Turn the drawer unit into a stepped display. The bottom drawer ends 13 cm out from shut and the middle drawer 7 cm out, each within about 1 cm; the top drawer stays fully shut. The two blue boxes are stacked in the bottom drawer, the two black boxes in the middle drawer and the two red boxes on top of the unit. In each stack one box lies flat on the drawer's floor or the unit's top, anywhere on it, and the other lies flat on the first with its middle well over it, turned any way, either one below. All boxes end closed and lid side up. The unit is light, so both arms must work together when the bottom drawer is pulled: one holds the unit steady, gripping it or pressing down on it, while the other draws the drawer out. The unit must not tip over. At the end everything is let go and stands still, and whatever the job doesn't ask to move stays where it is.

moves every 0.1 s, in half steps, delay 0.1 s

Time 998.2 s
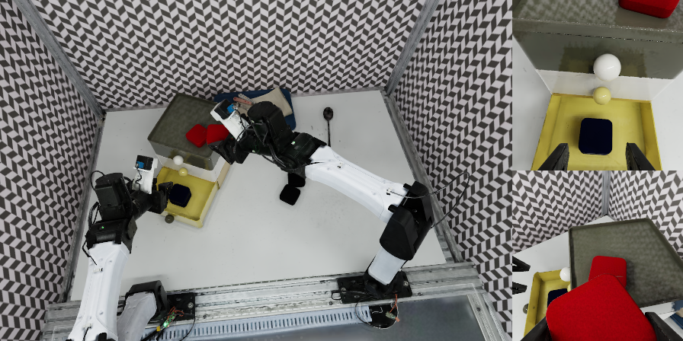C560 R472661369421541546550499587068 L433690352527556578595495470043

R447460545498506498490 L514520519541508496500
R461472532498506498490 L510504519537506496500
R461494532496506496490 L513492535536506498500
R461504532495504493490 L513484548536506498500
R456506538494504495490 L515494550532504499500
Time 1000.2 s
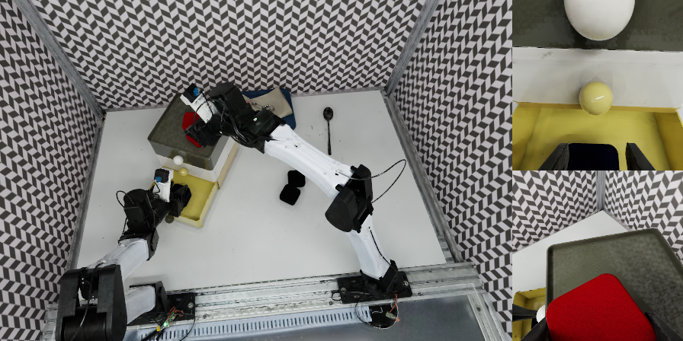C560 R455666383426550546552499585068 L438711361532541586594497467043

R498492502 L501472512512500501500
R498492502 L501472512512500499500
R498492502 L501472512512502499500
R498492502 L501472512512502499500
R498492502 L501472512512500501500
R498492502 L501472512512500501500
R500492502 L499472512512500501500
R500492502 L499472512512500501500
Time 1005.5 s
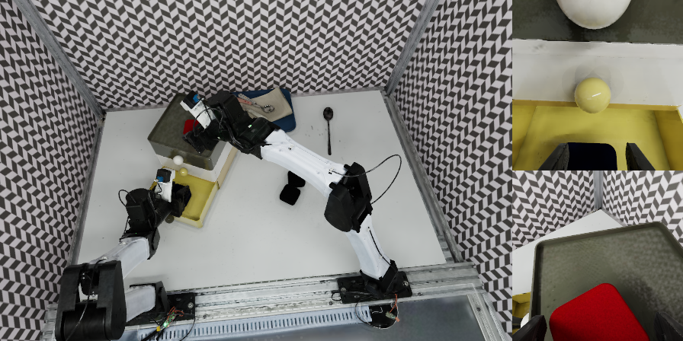C560 R452673385427549547553499585084 L439713361532543585594497466043

R517574486483500472500 L505454547518500500500
R519578486486498477500 L505454547518500500500
R515568487492498483500 L504454545518500500500
R513562491493498487500 L502454540518498500500
R511544493497498492500 L501454534518498500500
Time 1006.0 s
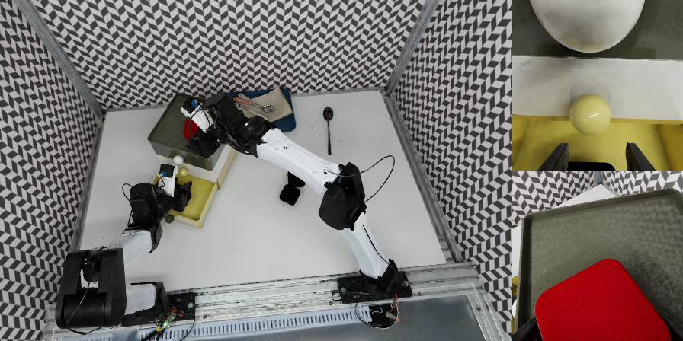C560 R454681384432559543553499584084 L441713365532543584594496466043

R513538493495500491500 L503454532518500500500
R515546489493500489500 L503454534518500500500
R517552488493498487500 L502456536518500500500
R519556486491498487500 L504456537518500500500
R519560486491498485500 L503456534518500500500
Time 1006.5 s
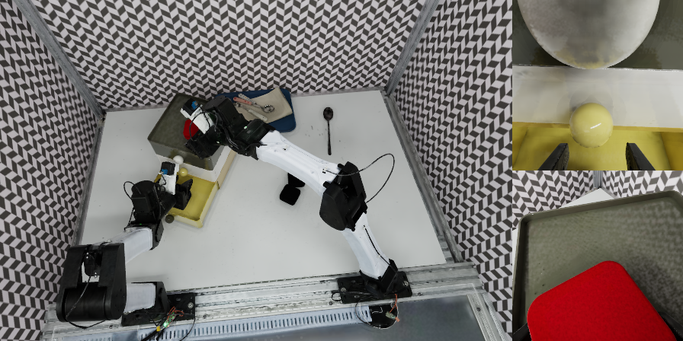C560 R453682385431556545553499584084 L441713367532543585594496466043

R519560486489498485500 L503454532518500500500
R521560486490498483500 L501454528518500500500
R521560486488498483500 L501454526518500500500
R522560484488498481500 L499456526518500500500
R522560484488498481500 L501456526516500500500
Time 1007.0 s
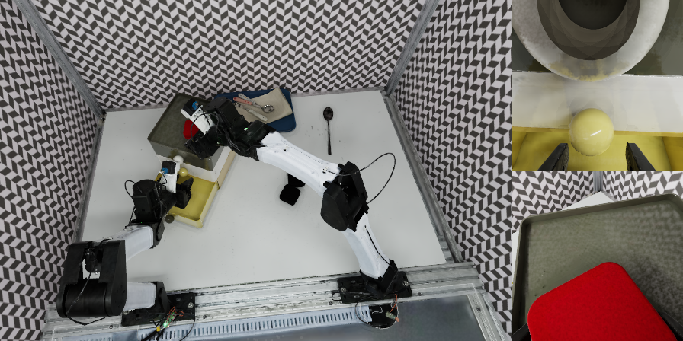C560 R452682385430555545553499585084 L441713368532542585594497466043

R524560484488500481500 L501456526516500500500
R524560484488500481500 L502456524516500500500
R522560484488498481500 L500458524516500500500
R524560484488498481500 L500458524516500500500
R524560484488498481500 L500458524516500500500
R522560484488498481500 L500458524516500500500
R522560484488498481500 L500458524516500500500
R522560484488498481500 L500462520514500499500
R524560484488498481500 L501474514510502501500
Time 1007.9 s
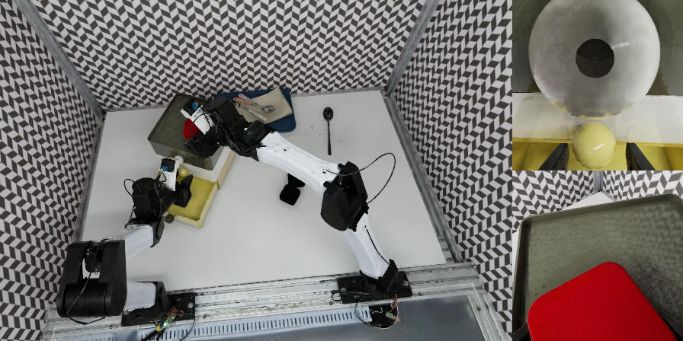C560 R452682385430555545553499585084 L441709370532538587594499467043

R524560484488498481500 L501488506
R522558484488498481500 L502496502
R522558484488498481500
R522558484488498481500
R522558484488498481500
R522560484488500481500
R522560484488498481500 L500498500500500500494
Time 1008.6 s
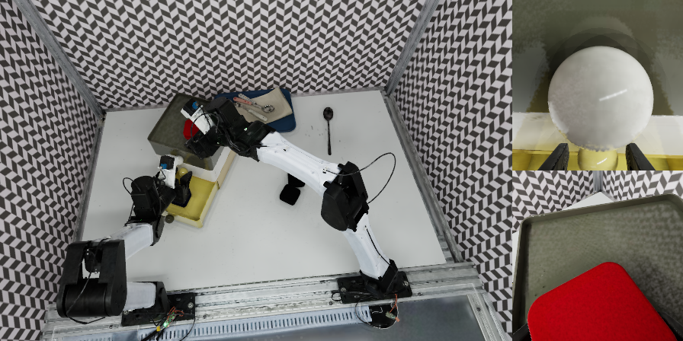C560 R452682385430555545553499585084 L441708371531536588594499467043

R521556486488498483500 L500498500500500500494
R521556486488498483500 L500498500500500500489
R521556486488500483500 L500498500500500500489
R521556486488500481500 L500498500500500500489
R521556486488500481500 L500498500500500500489
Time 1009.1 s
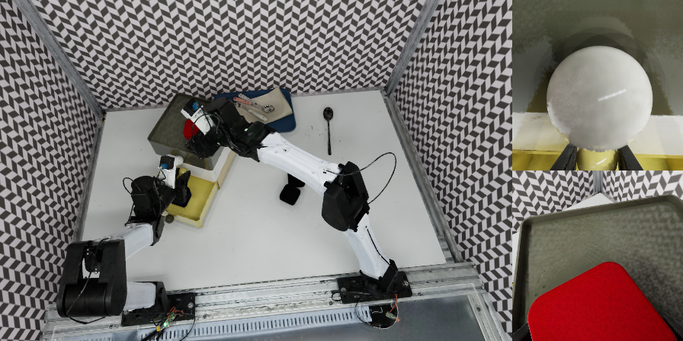C560 R453682385429554546553499585084 L441708371532536588594499466029

R521556486488498481500 L500498500500500500489
R521556486488498481500 L500498500500500500494
R521556486488498481500 L500498500500500500494
R521556486488498481500 L493498485500500500494
R521556486488498481500 L489498469498500502504
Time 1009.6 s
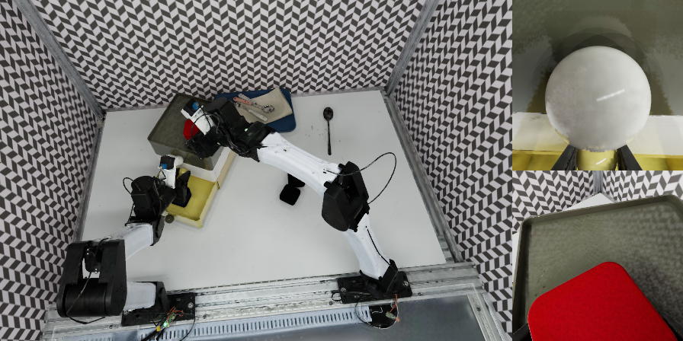C560 R453682385429554546553499585084 L441708371532536588594499466029

R519554486488498481500 L483500448494500501500
R521554486488500481500 L479500432494500503500
R521554486488500481500 L477500427494502503500
R519554486488498481500 L479500428494502501500
R519556486488498481500 L479500430494502501500
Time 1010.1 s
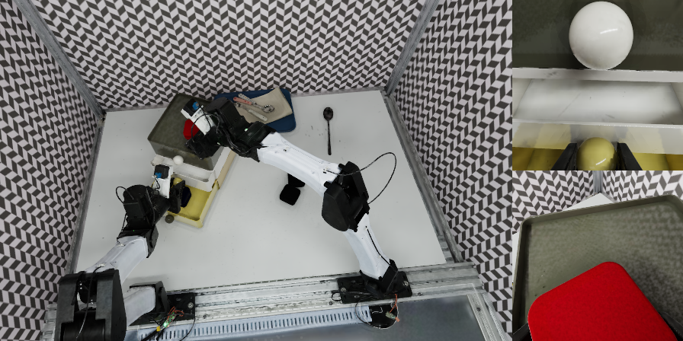C560 R453682385429554546553499585084 L438708361530541586595499467029

R519554486488498481500 L481500430494504501500
R521554486488498481500 L481500430494504501500
R521554486488498481500 L481500430496504502500
R519554486488498481500 L489500451
R519554486488498481500 L492500457498504502500
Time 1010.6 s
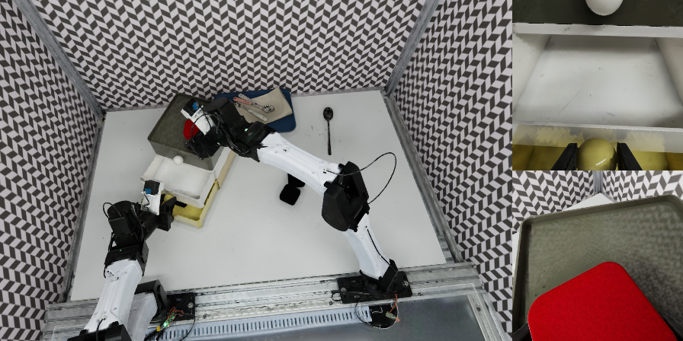C560 R453682385429554546553499585084 L433708347529546584595498468029

R521554486488500481500 L494500461
R521554486488500481500 L492500459498506502500
R521554486488498481500 L497500470
R519554486488498481500 L498500476
R519554486488498481500 L500498478500506502500
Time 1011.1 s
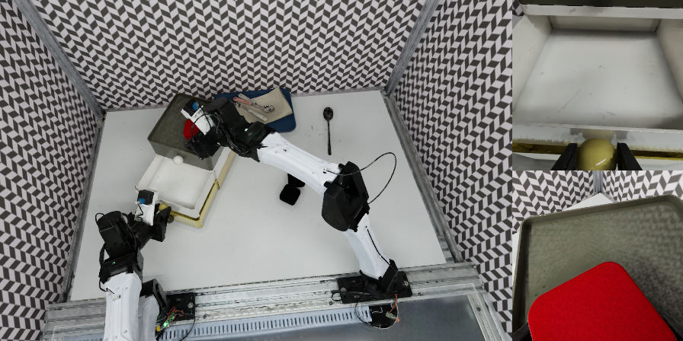C560 R453682385429554545553499585084 L430708340528549583595498469029

R521554486488500481500 L500496478502506502500
R521554486488500481500 L500498478
R519554486488498481500 L500500478500506502500
R519554486488498481500 L500498480500506502500
R521554486488500481500 L500496480500506502500
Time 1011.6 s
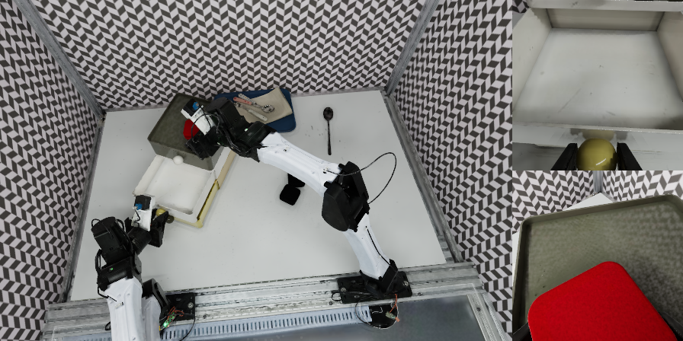C560 R453682385429554545553499585084 L429708337528549583595498469029

R519554486488500481500 L501496486500506502500
R519554486488500481500 L505496490500506502500
R519554486488498481500 L506496497502506502500
R519554486488498481500 L506496497502506502500
R519554486488500481500 L506496497502506502500
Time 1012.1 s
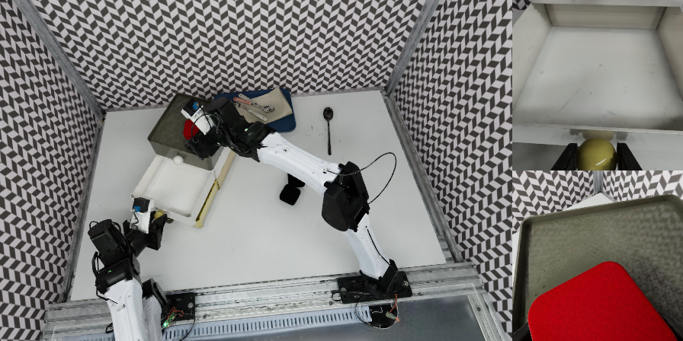C560 R453682385429554545553499585084 L428708335528550582595498469029

R519554486488500481500 L506496497502506502500
R521554488488500481500 L506496497502506502500
R519554486488498481500 L506496499502506502500
R519554486488500481500 L506496499502506500500
R519554486488500481500 L506496499502506500500
R521554486488500481500 L506496499502506500500
R521554486488500481500 L506496499504506500500
R519554486488498481500 L506496499504506500500
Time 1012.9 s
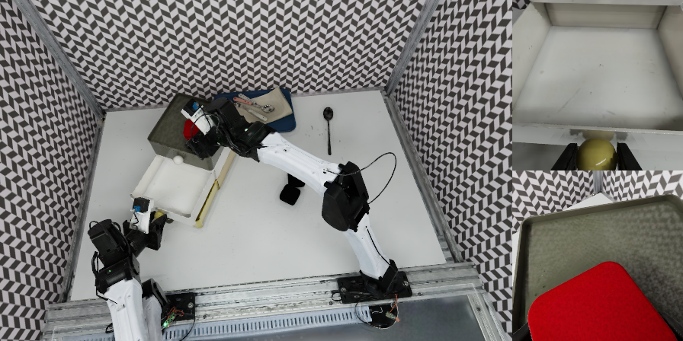C560 R453682385429554545553499585084 L428709335528550582595499469029

R519554486488498481500 L506496499504506500500
R519554486488500481500 L506496499504506500500
R519554486488498481500 L506496499504506500500
R519554486488500481500 L506496499504506500500
R519554486488500481500 L506496499504506500500
R519554486488500481500 L506496501504506500500
R519554486488498481500 L508496501502506500500
R519554486488498481500 L508496501502506500500
R519554486488500481500 L508496501502506500500
R519554486488500481500 L506496501
R521554486488500481500 L506496501
R521554488488500481500 L508496501504506500500
R519554486488498481500 L508496501502506500515
R519554486488498481500 L506496501502506500515
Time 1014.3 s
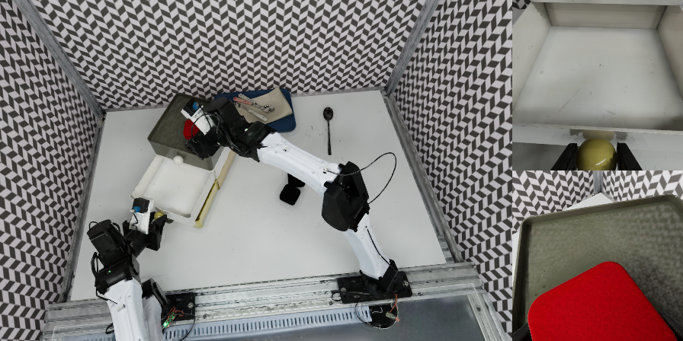C560 R453682385429554545553499585084 L428708334528550582595499468030

R519554486488500481500 L506496501502504500511
R519554486488500481500 L506500501
R519554486488498481500 L506502499
R519554486488500481500 L504502498
R517534488491500485500 L503492494
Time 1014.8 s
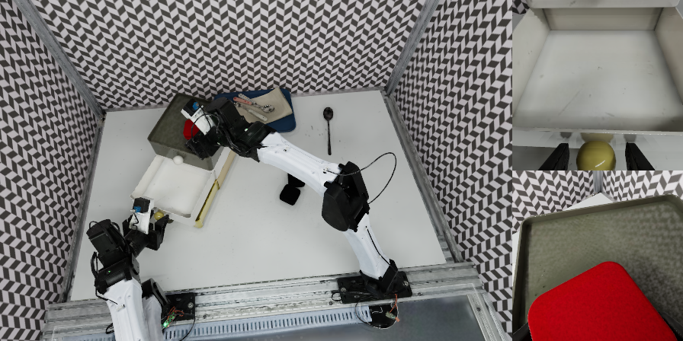C560 R453682385429554545553499585084 L428708335528550582594501467042

R515516489493498489500 L501482490494500497500
R511486491496498496500 L501468486492500499500
R509458495500498500500 L500464480488500499500
R523426486502500504500 L501464474484500498500
R538396480505500509500 L499466470480498496500
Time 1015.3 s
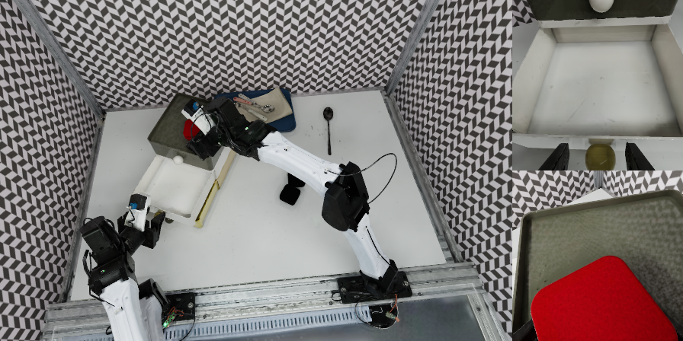C560 R454682384431557544553499585084 L427700334527550582594504467042

R557386469505504509500 L503468474478498496500
R572378461507506509500 L504474480475498493500
R578380459507510511500 L505480486475498493500
R559398476509508513500 L501496488477496494500
R558432480507518511500 L504494504478496496500
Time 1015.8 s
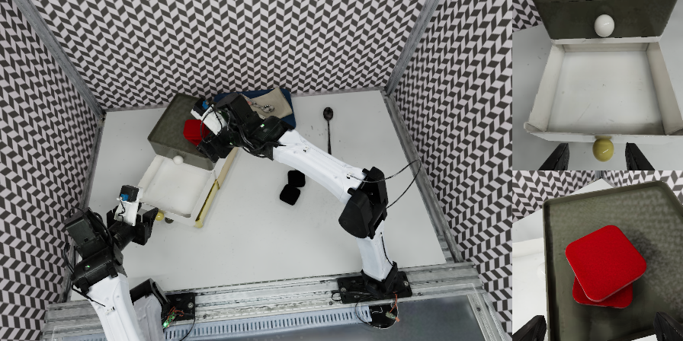C560 R466671375434561543554499584084 L427687332526556579594504467042

R562462478505528509500 L504490520478496498500
R567476476503534506500 L503480530478494498500
R561466476509538511500 L497478546480490498500
R556458481512544517500 L495482556480486498500
R545456490514540519500 L495490548484486498500
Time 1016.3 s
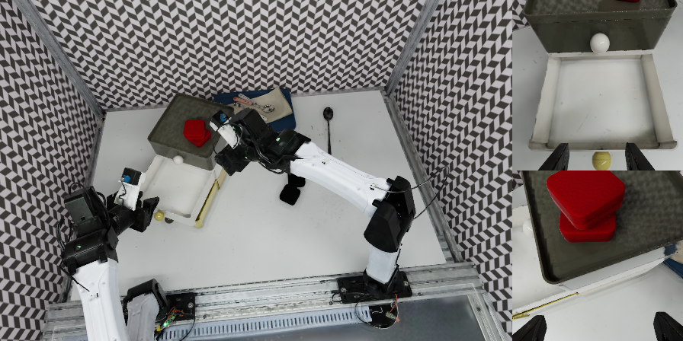C560 R478679368446569549565497576084 L429681338527562574593502463042

R544464498514544519500 L492486558486486501500
R544472502514548519500 L492480565486486501500
R534468505514542521500 L491478555490486501500
R536472506514544521500 L494480560490488501500
R539474508516548524500 L496488560486486501500
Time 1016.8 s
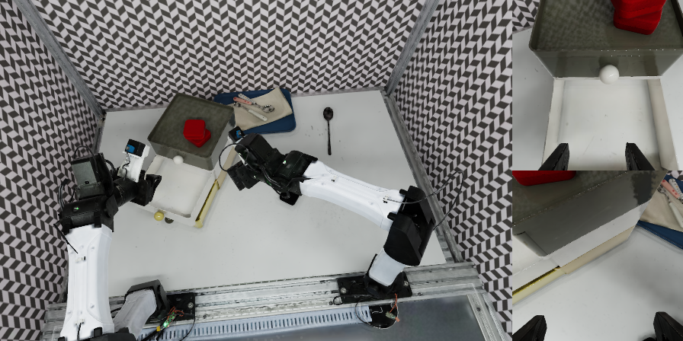C560 R489686363462571559579492560084 L430676350526567569594500465042

R531468509514542523500 L499486550490490501500
R533476509514544523500 L500486556488490501500
R537482510516548524500 L500490556484488500500
R531480509514542521500 L501492550486490501500
R533484507514544521500 L503496555484490500500
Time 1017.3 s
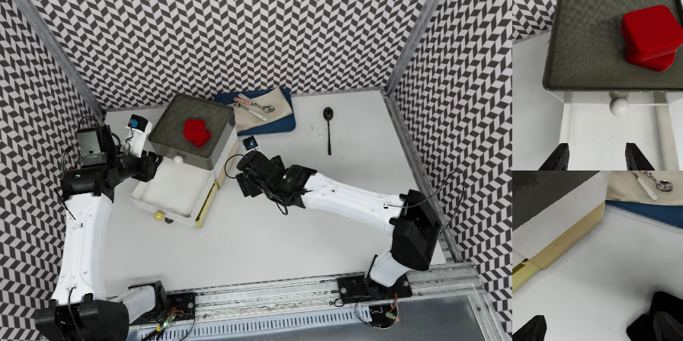C560 R498694360478571567591490541084 L431670363524570567594501466042

R535488509516548524500 L501500554480488502500
R531490509514542519500 L501500546482490502500
R533496507514544519500 L503506553482490502500
R535498509514548519500 L503510553478490502500
R529500507512542517500 L501508546482490502500
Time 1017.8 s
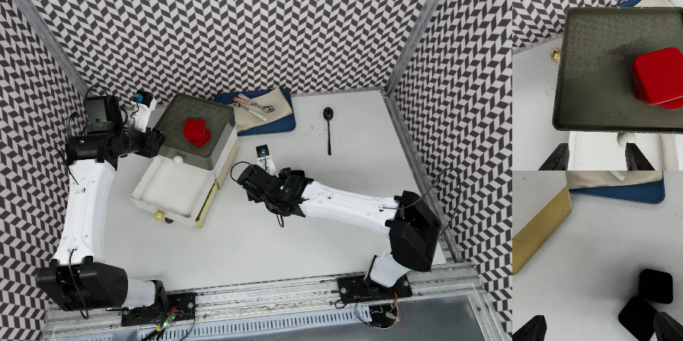C560 R505700359492569572598491519084 L432665375522574564595501467042

R536514506511544515500 L503514555480490502500
R540526504511548513500 L503520553476490502500
R534522503511542511500 L503518547478490502500
R538528502509544509500 L505538551476490502500
R540528502511546511500 L504554545474490503500
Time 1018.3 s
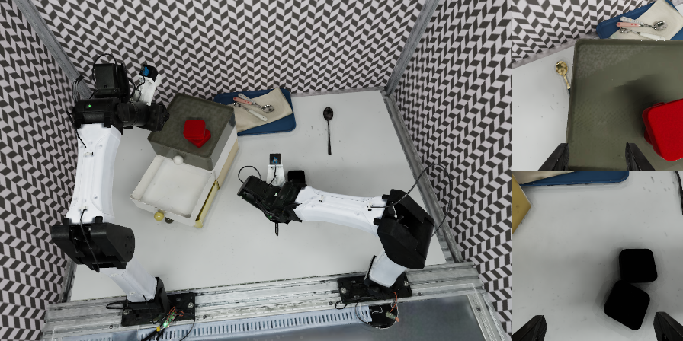C560 R513708358509568573600491496084 L433662389520577561595501468042

R534518503511540511500 L502548538478492502500
R532522505511540509500 L502566524480492502500
R523518508511540509500 L499572508482492502500
R521520510511538509500 L501568508486492503500
R513506511511532509500 L501560510488492501500
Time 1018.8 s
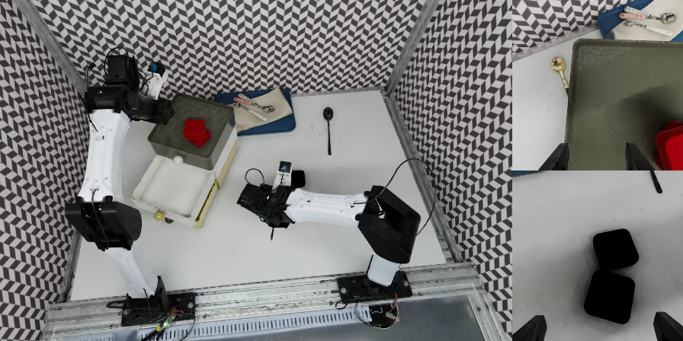C560 R520717356524568569596491475084 L434668395518582555595499469042

R506494517515528512500 L499550510492492501500
R500488522515526514500 L499548510494494501500
R500492524515524512500 L499550506492494501500
R498494522513522509500 L500542504494494499500
R500494522511520507500 L500534504496494500500
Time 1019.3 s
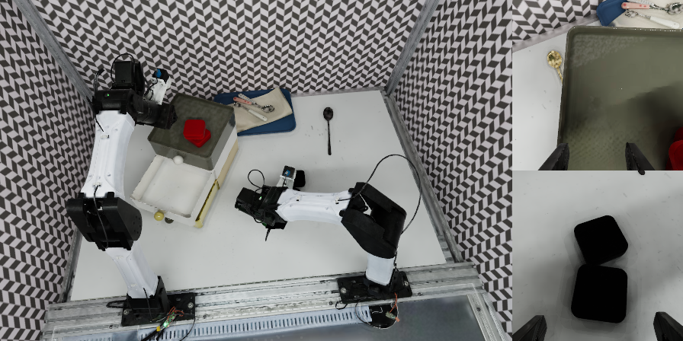C560 R522722355532569565592492463084 L434674396518583553595499470042

R500492522511520507500 L498534502496494502500
R502492522511520507500 L498528500496494502500
R500488520511516507500 L498522500498494502500
R498484520511512507500 L498516498498494500500
R496480520511508507500 L498514498498494500500
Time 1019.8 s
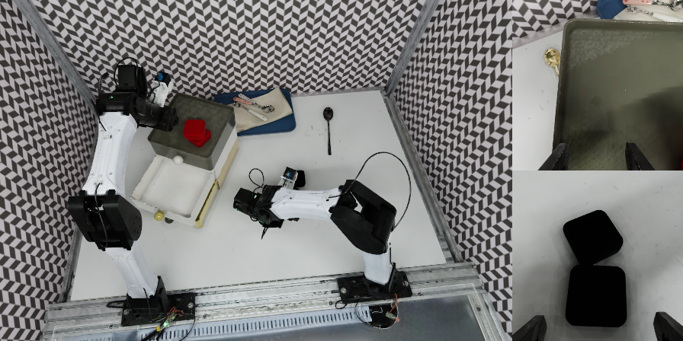C560 R523725356537569562589492455084 L434678397518584552595498470042

R494478520511508507500 L498510496498494502500
R494478520512506505500 L498508496498494502500
R494478520512506505500 L499508494498494502500
R494478520512506505500 L499510494496494502500
R494478520512506505500 L499510494496494500500
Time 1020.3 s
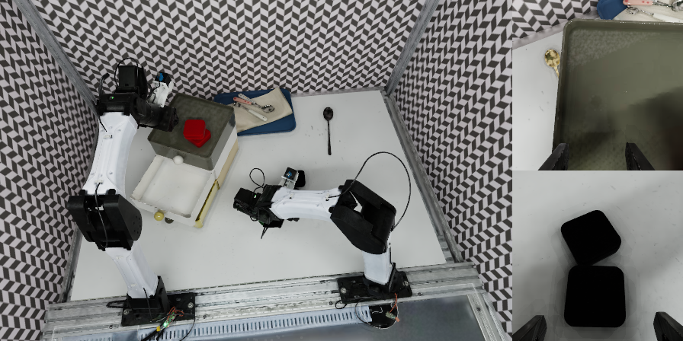C560 R523725356538569562589493454084 L434678398518583552595499470042

R492478519512506505500 L499510494496494500500
R492480519512504505500 L499510494496494502500
R492480519512504505500 L499510494496494502500
R494480520512504505500 L499510494496494502500
R494480520512504505500 L499510494496494502500
R494480520512504505500 L499510494496494502500
R494480520512504505500 L499510494496494500500
R494480520512504505500 L499510494496494500500
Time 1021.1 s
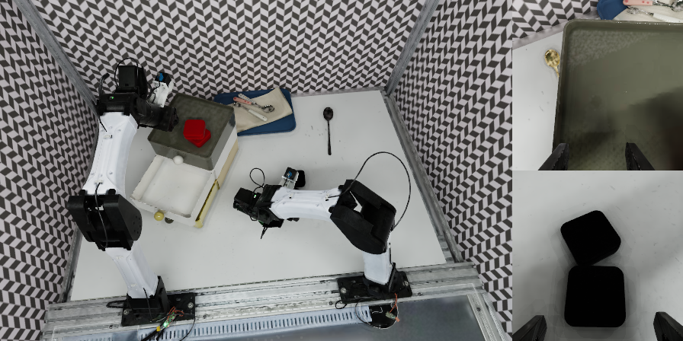C560 R523725356538568562588493454084 L434678398518583552595499470042

R492480519510504505500 L499510494496494500500
R492484515508504505500 L499510494496494502500
R493490509506502505500 L499510494496494502500
R498496504 L499510494496494502500
L499508494496494500500
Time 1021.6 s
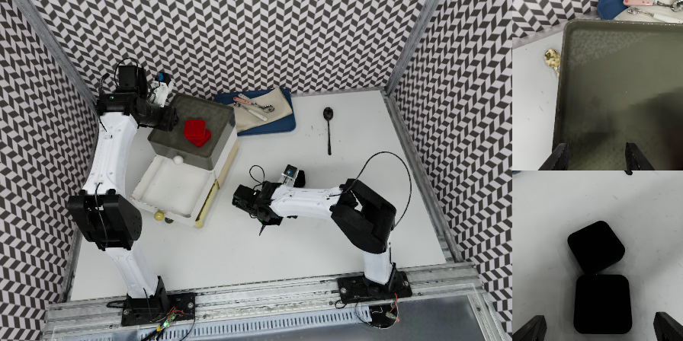C560 R522722358538567564588496452084 L434678398518583552595498470042

L501508494
L501508494
L499510494
L499508494
R504504502 L499510494
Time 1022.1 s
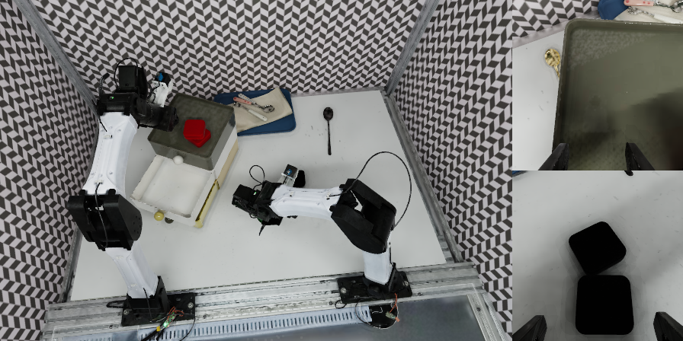C560 R522722358537567565588497452084 L434678398518583552596498471042

R506510503 L499510494
R508514503 L499508494
R512520503 L499508494
R512520503 L499510494
R510522503 L499510494
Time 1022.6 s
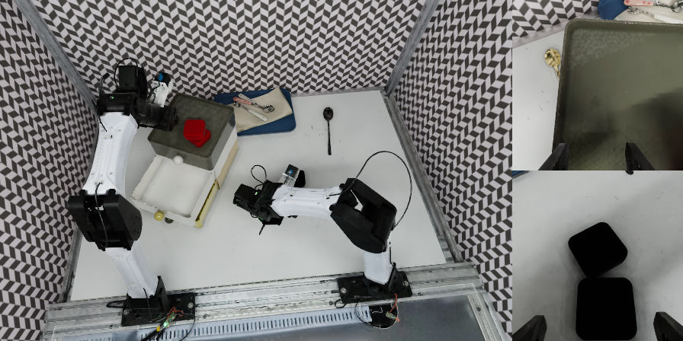C560 R522724359537566565587499451084 L434678398518583552596498471042

R508522503 L499510494
R508524503496498496500 L499510494
R510528503497498494500 L499510494
R510528501497498494500 L501506494
R510528501497496494500 L500502496
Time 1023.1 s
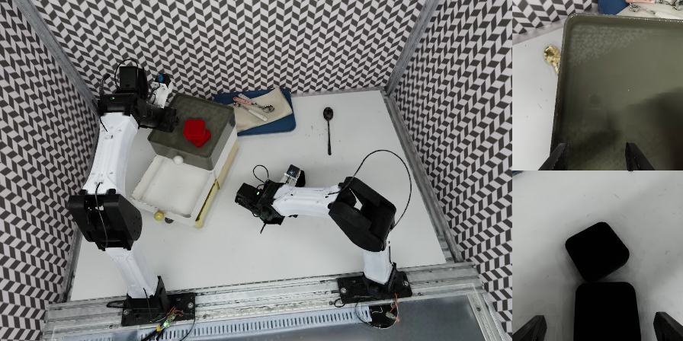C560 R523726361537566565587501450084 L434679397517584551596498472042

R510528503497496494500 L502498498
R510528503497496494500 L500496498
R508528503497496494500 L500496498
R508528503496496496500 L500496498
R508528501496496496500 L500496498
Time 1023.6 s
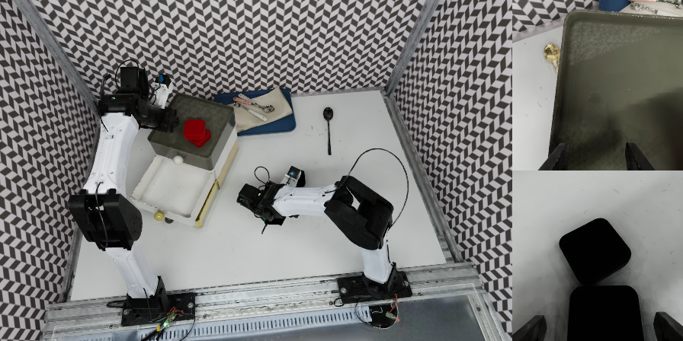C560 R524729362537566565587500450084 L434679397517584551596498472042

R510528497496498496500 L500496498
R509530495497498494500 L500496498
R509530493497498494500 L500496498
R509528493496498496500 L500496498
R511526491496498496500
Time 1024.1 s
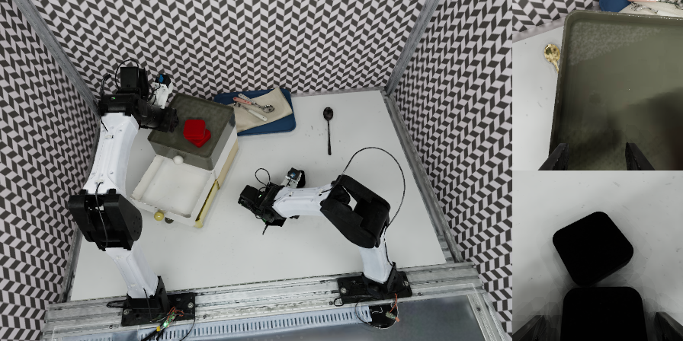C560 R525733362537566565587500450084 L434679397517584551596498473042

R511526489
R511528489
R511528487496498496500
R510534485494498497500
R500500500500500500500
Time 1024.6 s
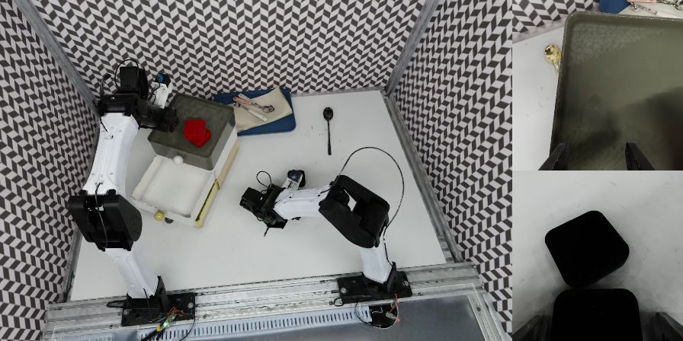C560 R526734362538564567587500450084 L434679397517584552596498473042

R500500500500500500500
hold
hold
R498502498498500500460
R498502498498500500460
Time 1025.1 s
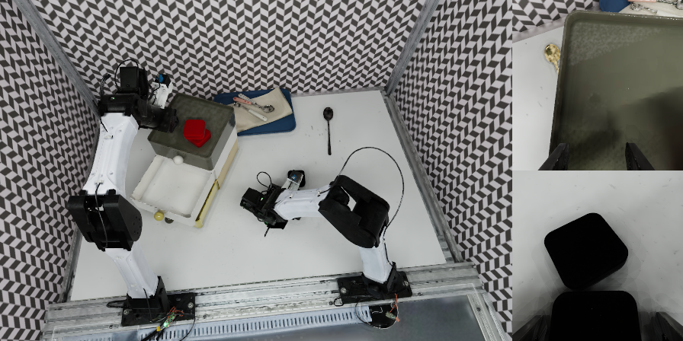C560 R526734362538563567587500450075 L434679397517584551596498473042

R498502498498500500460
R498502498498498500460
R498502498498498500460
R498502498498498500460
R498484496498494500490 L500502500
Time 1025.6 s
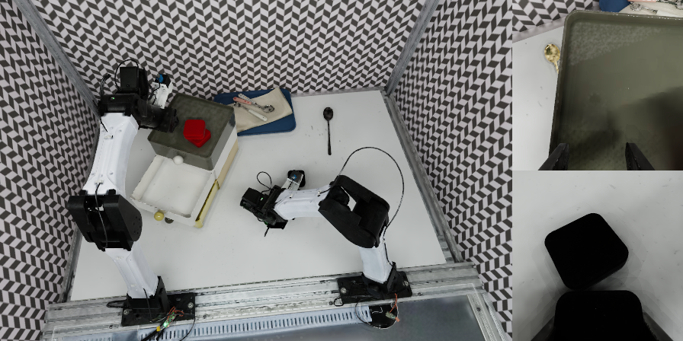C560 R526734362538563567587501450057 L434679397517584551596498473042

R498466496496490498490 L500504500
R492440495496482498490 L500506500
R491418493496476500490 L500508500
R477416488496464500490 L500508500
R468430481494456495490 L500506500
R456452474493448493490 L500506502
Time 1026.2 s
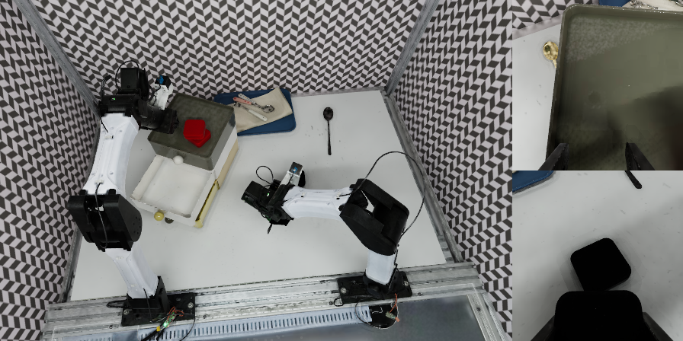C560 R525722363531563571591502459057 L434680396517585550596497473042

R448464473493444493490 L500504504
R442466474494442495490 L500504504
R438460478498442500490 L499506506
R432458479498440502490 L500506504
R432456479498440502490 L499506506
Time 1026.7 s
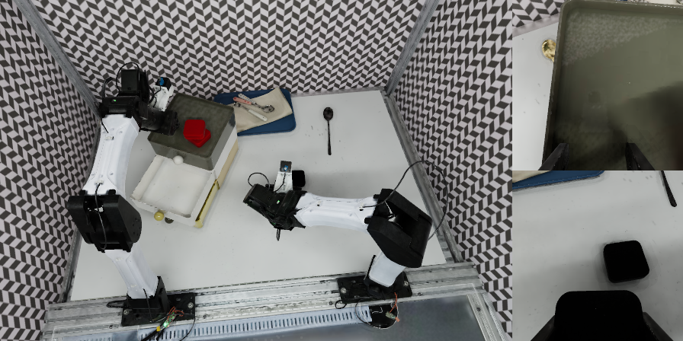C560 R517715358511564576599496489057 L434681396517585550596497473042

R428456477500440504490 L499506506
R426456475500440504490 L500508504
R422456472500438504490 L500510504
R420454474500438504490 L500512504
R414450473499438506490 L500514504
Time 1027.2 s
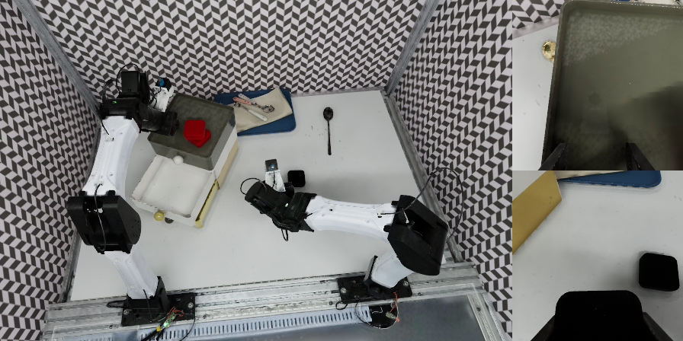C560 R508709355489566574598494520057 L434681396517584551596498473042

R408444473501436508490 L500516502
R398434472501436512490 L500518502
R394426472503436514490 L500520502
R389424469503436514490 L500524502
R387430467501436512490 L500526502
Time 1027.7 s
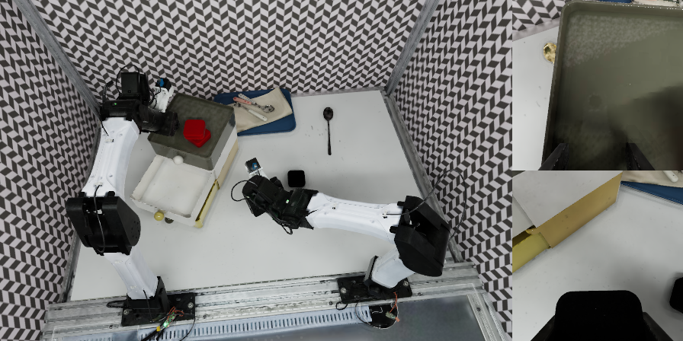C560 R496703352467568565586494550057 L434681396517583553596498473042

R385440467501436510490 L498528500
R387454465499436506490 L500530500
R413472465498450504490 L498530500
R413470465498450504490 L498532500
R407466465498450504490 L498536498494500501500
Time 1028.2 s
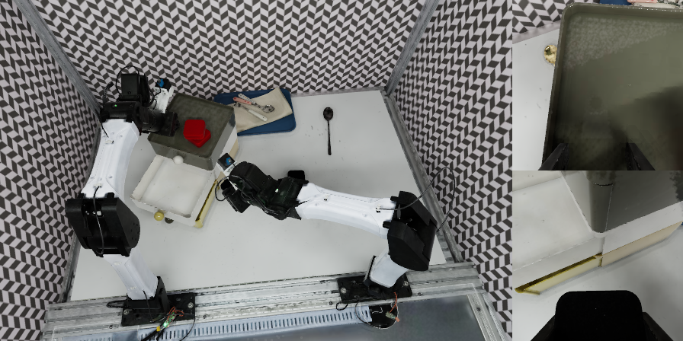C560 R478695349447568551567496574057 L434681396517582554596499472042

R413464469499454506490 L498536498494500501500
R406466471499456508490 L498538498492500501500
R404470470499456506490 L498540496492500501500
R396468476499454506490 L498542496490500501500
R395476482499460506490 L498544496490502501500
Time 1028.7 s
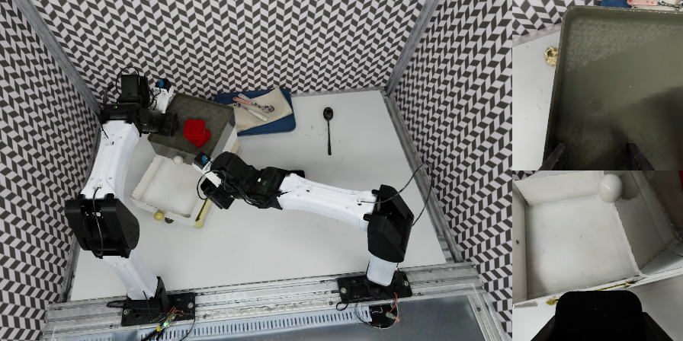C560 R464690348439568540552496585057 L434681396517581556596499473042

R397486488497466506490 L498544496490502501500
R396494494497470506490 L498546496490500501500
R425496489497476506490 L499546494488500501500
R433512489497480506490 L499548494488500501500
R439518490497482506490 L499550494488500501500
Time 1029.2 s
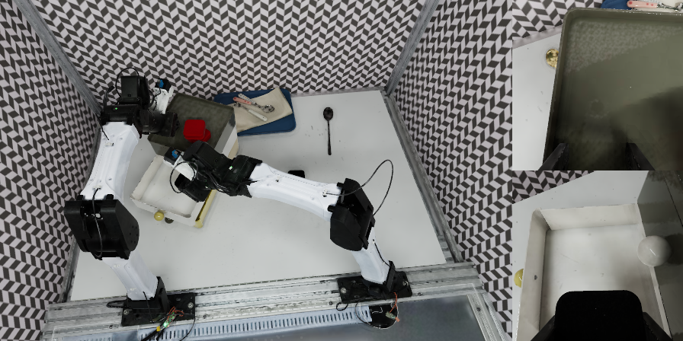C560 R448691351435569532541496591057 L434681396517581557596500473042

R428518495499484508490 L499550494486500501500
R434520494499486508490 L499552494486502501500
R453510487499486508490 L499552494486502501500
R461502484499486508490 L499552494486500501500
R463496484501488510490 L499554494486500501500
